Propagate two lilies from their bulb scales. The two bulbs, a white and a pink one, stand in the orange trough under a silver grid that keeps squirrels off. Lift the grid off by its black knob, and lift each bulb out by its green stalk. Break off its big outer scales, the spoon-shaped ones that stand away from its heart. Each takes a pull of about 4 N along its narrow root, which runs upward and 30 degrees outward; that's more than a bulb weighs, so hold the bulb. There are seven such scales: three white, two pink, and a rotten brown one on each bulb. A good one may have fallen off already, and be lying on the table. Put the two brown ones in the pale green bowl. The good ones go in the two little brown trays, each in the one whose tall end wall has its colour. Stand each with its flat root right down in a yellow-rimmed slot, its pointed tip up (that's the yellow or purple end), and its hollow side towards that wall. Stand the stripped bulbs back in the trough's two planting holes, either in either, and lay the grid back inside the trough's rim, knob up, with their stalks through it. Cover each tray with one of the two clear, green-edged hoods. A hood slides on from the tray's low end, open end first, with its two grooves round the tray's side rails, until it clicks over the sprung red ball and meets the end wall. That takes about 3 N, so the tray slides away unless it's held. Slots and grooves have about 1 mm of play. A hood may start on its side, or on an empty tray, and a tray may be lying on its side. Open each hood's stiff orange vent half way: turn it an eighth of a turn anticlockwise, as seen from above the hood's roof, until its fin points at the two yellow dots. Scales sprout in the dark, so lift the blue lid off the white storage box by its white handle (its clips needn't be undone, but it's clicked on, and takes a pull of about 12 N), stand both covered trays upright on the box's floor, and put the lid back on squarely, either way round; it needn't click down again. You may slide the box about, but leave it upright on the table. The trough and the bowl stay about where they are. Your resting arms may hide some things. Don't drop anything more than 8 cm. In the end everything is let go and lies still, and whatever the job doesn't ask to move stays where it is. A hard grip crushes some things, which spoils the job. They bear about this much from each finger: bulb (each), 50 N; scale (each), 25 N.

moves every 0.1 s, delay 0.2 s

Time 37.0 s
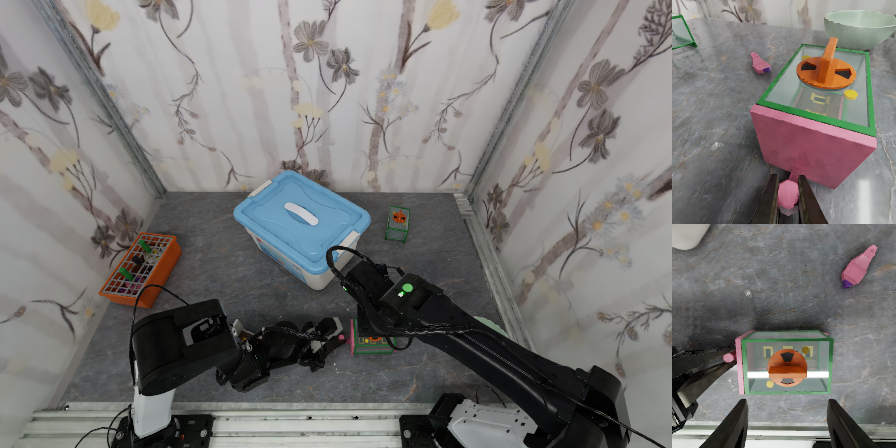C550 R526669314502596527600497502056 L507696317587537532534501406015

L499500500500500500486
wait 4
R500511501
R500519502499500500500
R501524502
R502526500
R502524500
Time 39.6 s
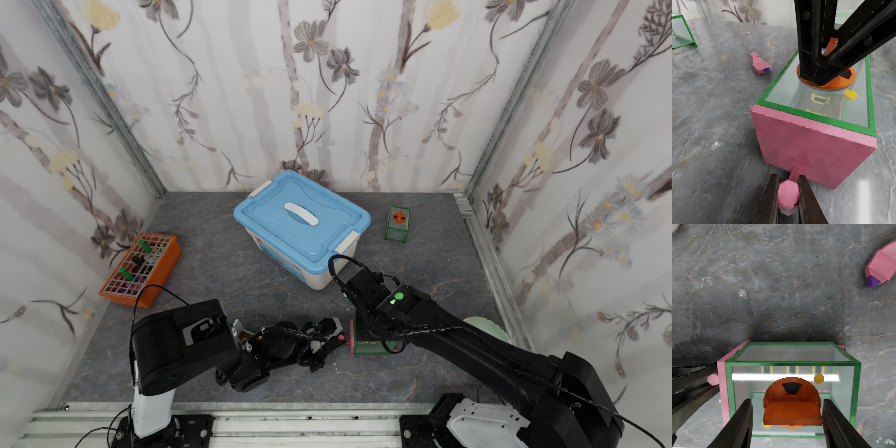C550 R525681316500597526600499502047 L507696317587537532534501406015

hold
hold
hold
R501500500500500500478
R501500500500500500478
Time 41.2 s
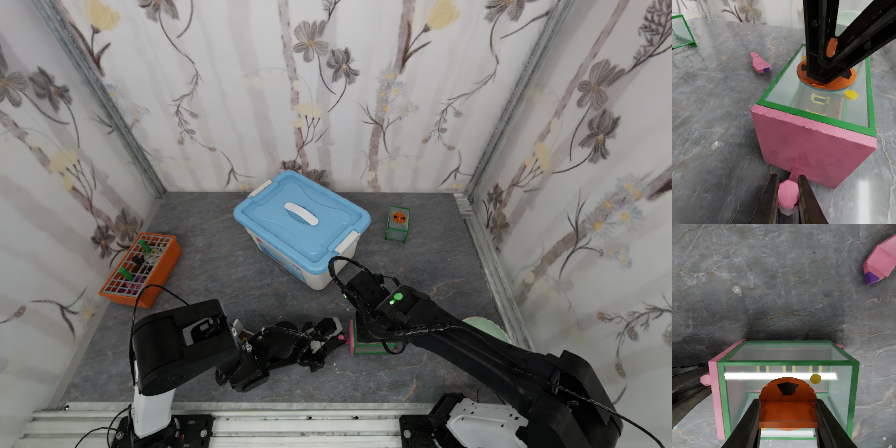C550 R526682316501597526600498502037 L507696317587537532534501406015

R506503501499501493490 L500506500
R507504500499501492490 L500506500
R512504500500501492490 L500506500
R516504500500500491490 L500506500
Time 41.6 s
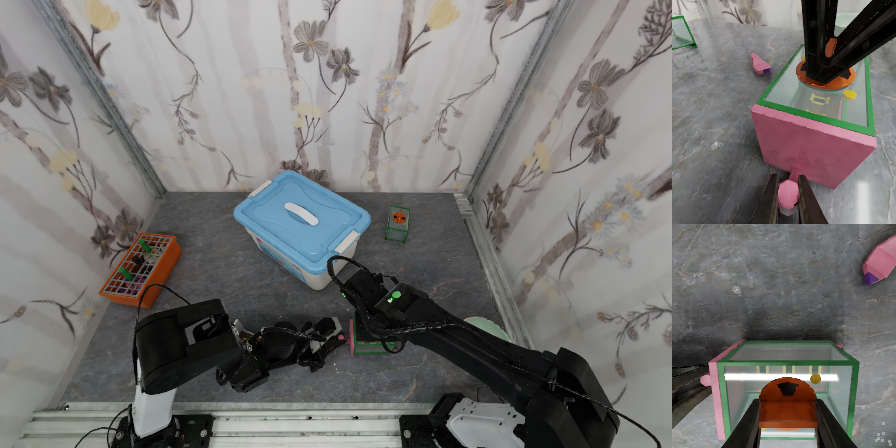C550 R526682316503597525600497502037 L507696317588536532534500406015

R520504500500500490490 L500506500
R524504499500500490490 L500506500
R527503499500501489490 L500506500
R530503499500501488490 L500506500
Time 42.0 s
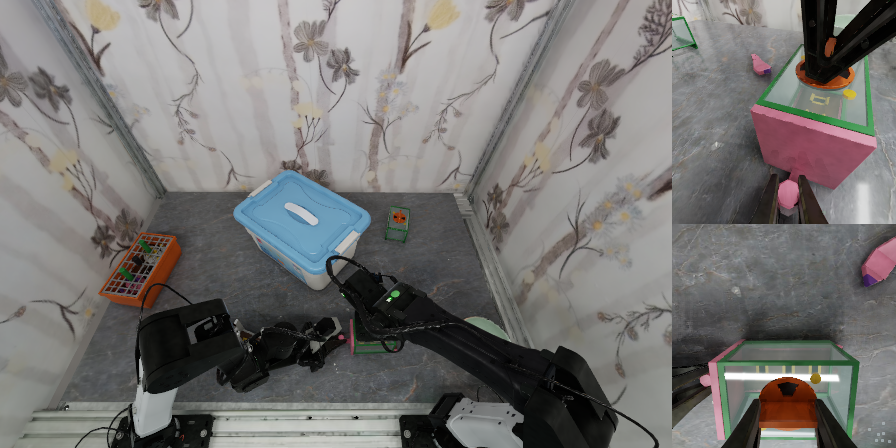C550 R526682316503597525600496503037 L507696317588535532534500406015

R535503498500501489490 L499506499
R540503498500500489490 L498505498
R545502497500500489490 L497506498
R545502497500500489490 L497506498499500503490
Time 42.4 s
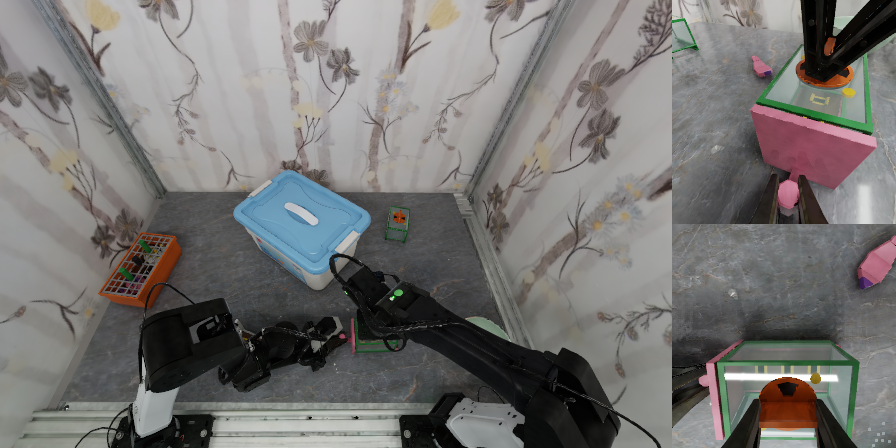C550 R528682317503597525600496503037 L508696318588535532534501406015

R542502497500500490490 L497506497498500503490
R539502497500500491490 L497506497498500503490
R538502496500500492490 L497506497498500502490
R538501496499500492490 L497506497498500502490
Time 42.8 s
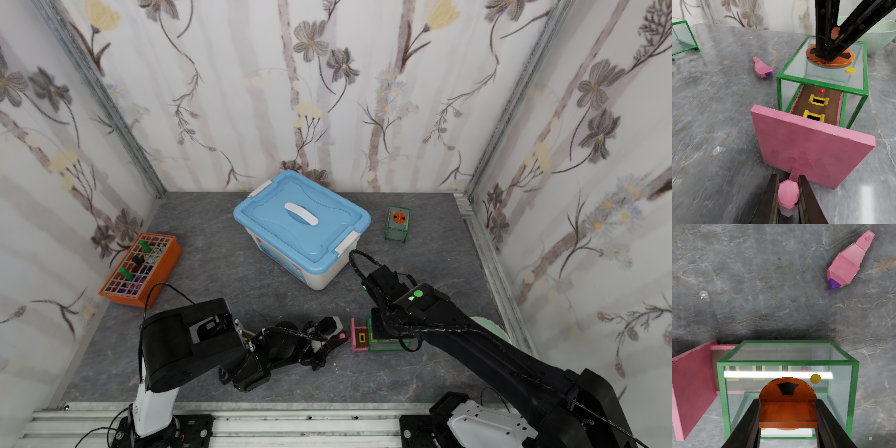C550 R536682317504597526600496502037 L508696318588535533535501406015

R537501496499500492490 L497506497498501502490
R536500495499499492490 L497505497498501502490
R534500495499499493490 L497506497498501502490
R530500494499499494490 L497505497
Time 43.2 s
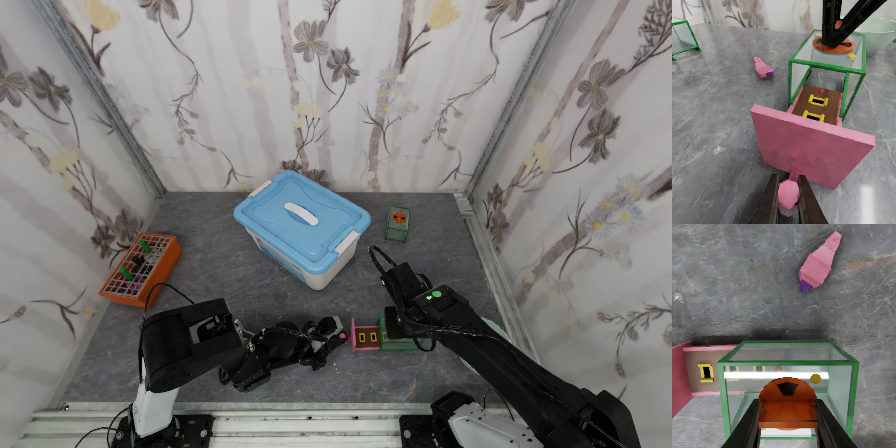C550 R543682318504597526600496501037 L508696318588535533535501406015

R525500494499498495490 L498503498
R518500493499498496490 L499503498
R516500493499498497490 L499502498
R514500494499498497490 L499503498
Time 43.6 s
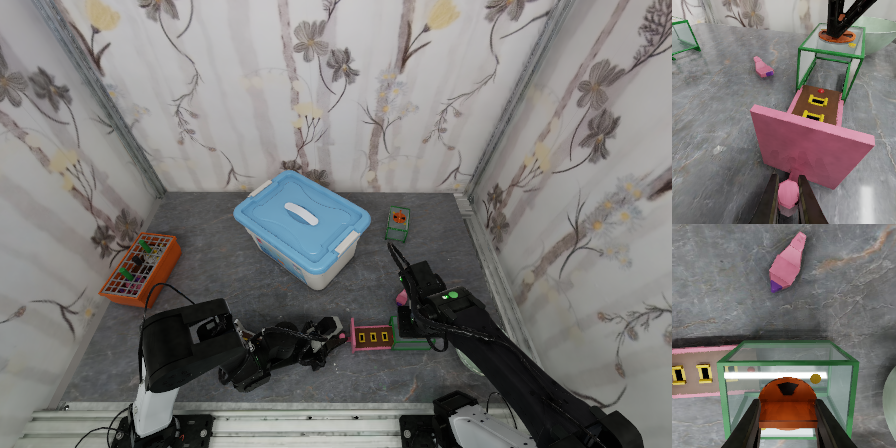C550 R550682318506597526600494500037 L507696318588535533535501406015

R515499494499498498490 L499502498
R514499494499498498490 L500502499
R512498494 L500502499
R507496497 L500503500
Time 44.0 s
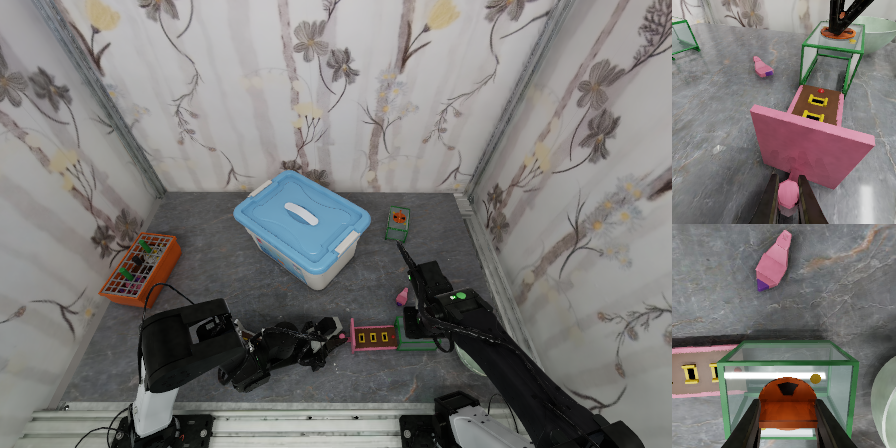C550 R554682318507597525600493500037 L507696317588535533535501406015

R503495499 L500503500
R501495499 L500503500
R500495499 L500503500
R500495499 L500503500
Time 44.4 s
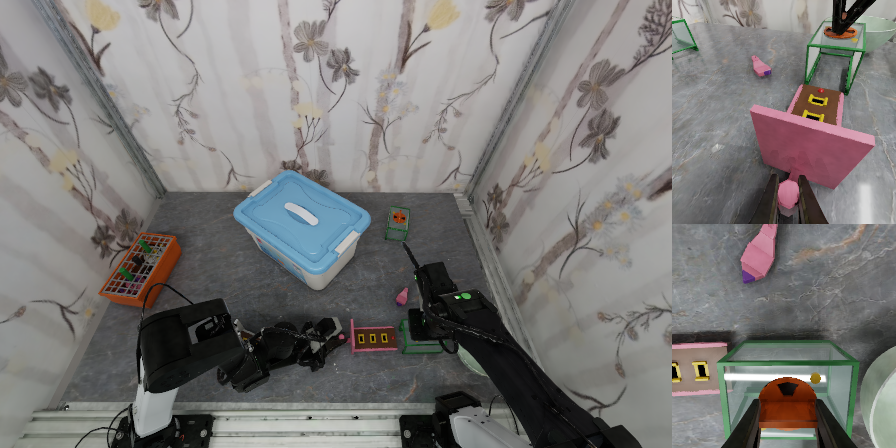C550 R557682317508597523600492501037 L507696317588535532534501406015

R500495500 L500503500
R500496500 L500503500
R500498500 L500503500
L500503500
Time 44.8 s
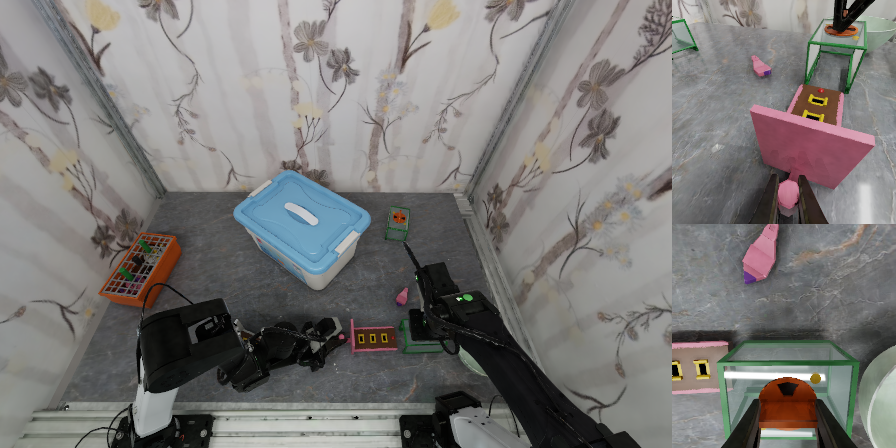C550 R557682316508597524600492502037 L507696317588535532534501406015

L500503500
L500503500
L500503500
L500503500
R499488500 L500500500
R499476500 L500497500
R500462504 L500497500499499501514
R500452510 L500497500500499501514
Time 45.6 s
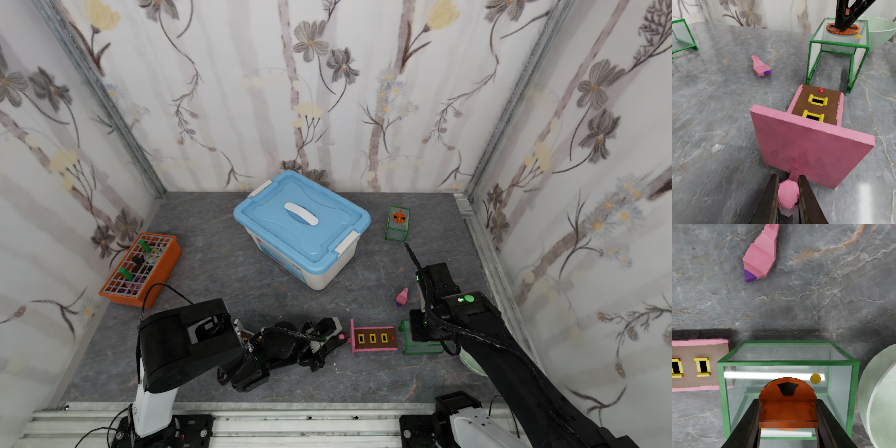C550 R557681316507597524600492502037 L507696317588535532534501406015

R501459508 L501497501500499500512
R508466518497499501490 L502461505505498491500
R514471528495499501490 L497442504505498489500
R520477538496499501490 L493439504506497489500
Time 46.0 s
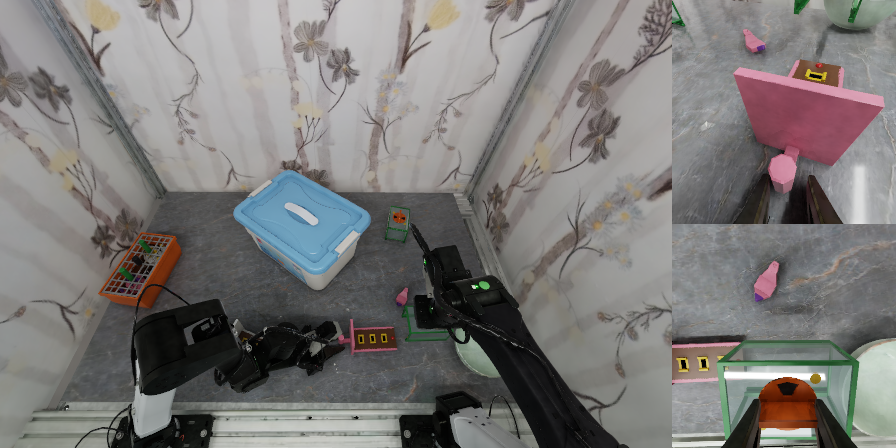C550 R557667319506596528600493501037 L505701315585544529532500405028

R519484540498497502490 L498436511509496487500
R519490537499495502490 L501440515510496487500
R521496536499495502490 L494448520512496491500
R523498538500495502490 L488450525514496494500
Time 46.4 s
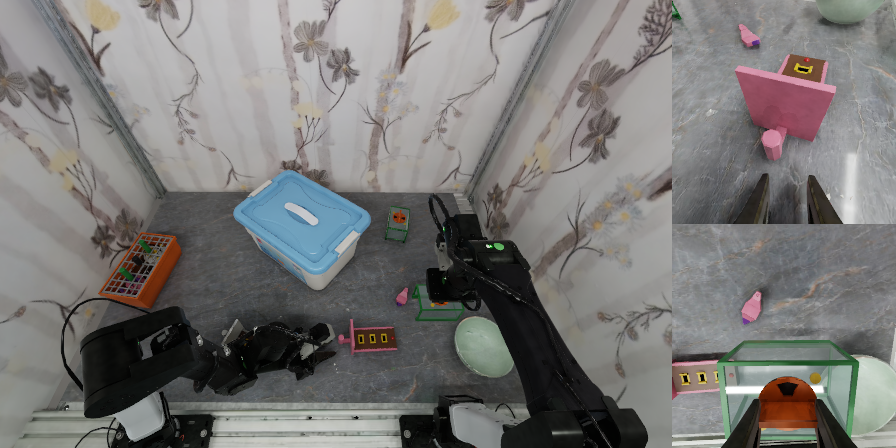C550 R564661331506597524600494499037 L499696311583550526530499405028

R524500538501495502490 L485451527516496496500
R524508538503496502490 L482454526516497499500
R523515536504496501490 L478459523516498501500
R522520533504496501490 L477463522516498502500
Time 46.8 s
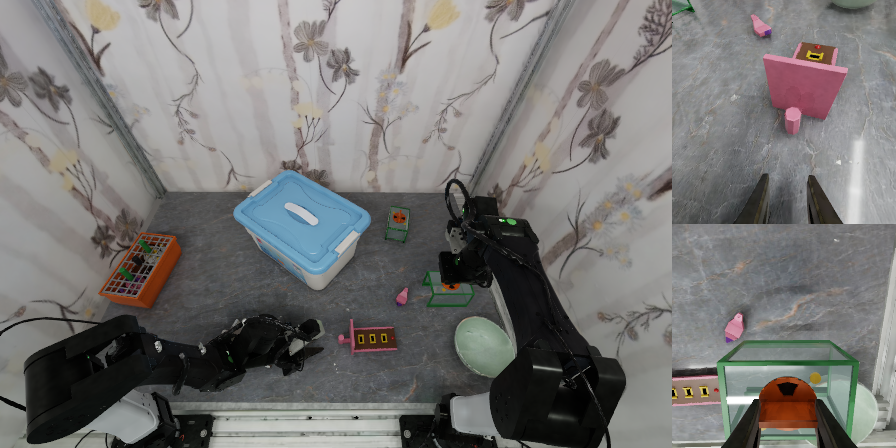C550 R573661340504598521600496500037 L490693313578557528531504405028

R515528527504496501490 L475466522516499505500
R508536521504497501490 L474467522516500507500
R502534514503497501490 L481466523516500504500
R499534510502498501490 L481463526516502506500
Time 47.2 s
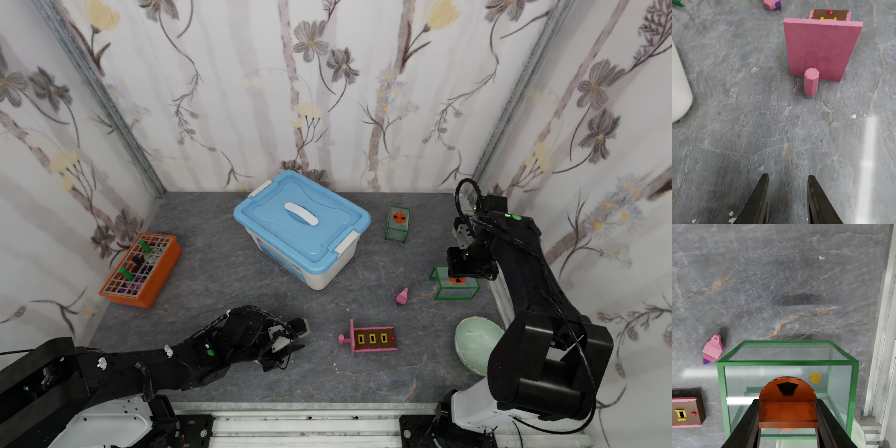C550 R580670347504597522600496501037 L475692314567569529528513405028

R500531511503498501490 L480459529517504508500
R500527511503499501490 L477452534517505510500
R500523510 L476449534517507511500
R500516510 L475449529514509512500
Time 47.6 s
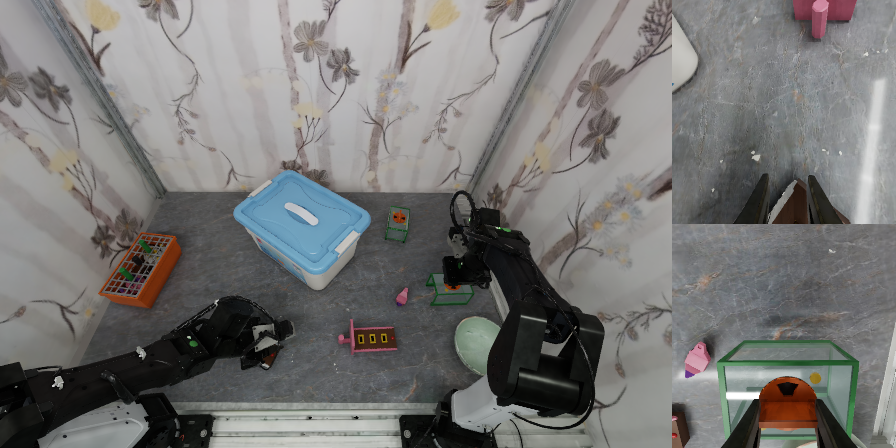C550 R580678347503598522600497503037 L464691314556579527521517404028

R500513509 L472451525512511513500
R499510507 L482457522512509508500
R499509505 L482457517511509507500
R499508504 L480456514510510507500
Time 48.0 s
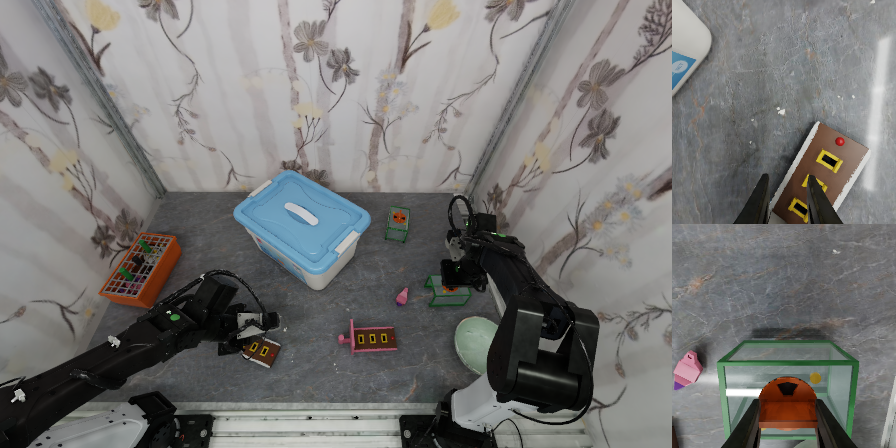C550 R580682349503597524600496503037 L453683317542588521509519402028

R499507503 L482454518511509505500
R499507503 L479458518510510505500
R498507503 L475465514507513507500
R498506502 L474478516503516507500
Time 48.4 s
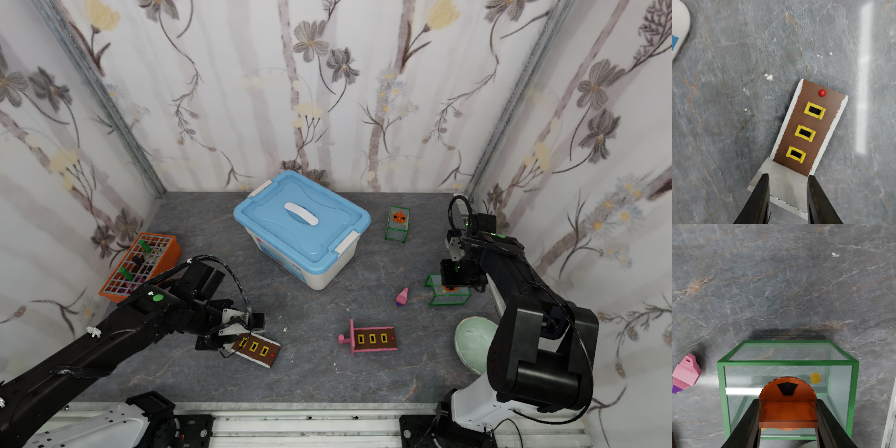C550 R580682349503597524600496503037 L444677314532594511496513401028

R499504501 L475490520501517507500
L483503524502516504500
L489506527506514501500
L495505532510512499500
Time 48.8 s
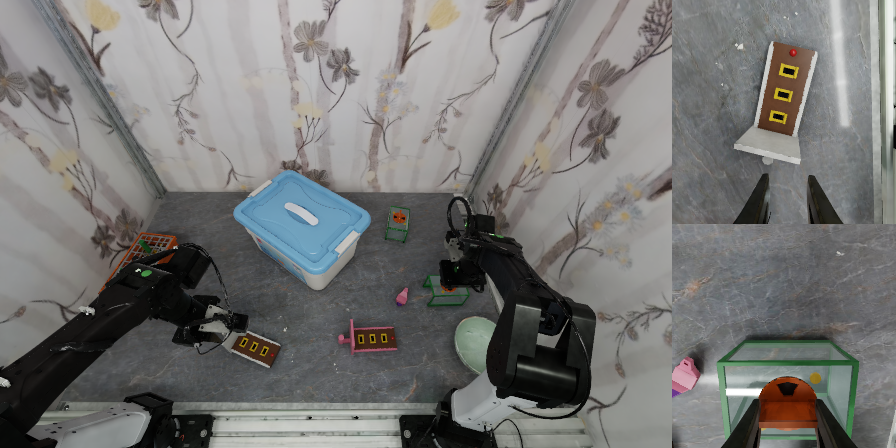C550 R580684350502597524600497503037 L434675311524597494481498402028

L497503535512509498500
L500500536514505498500
L501499536515503498500
L502498536515502498500
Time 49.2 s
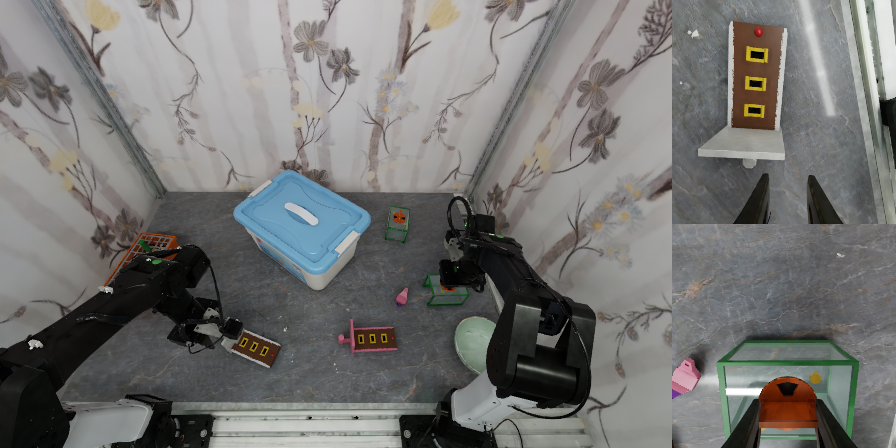C550 R580684350502597524600498503037 L431680310521596481469488406028

L501501536515501498500
L500502536514501498500
L500503537514500498500
L500504537514500498500
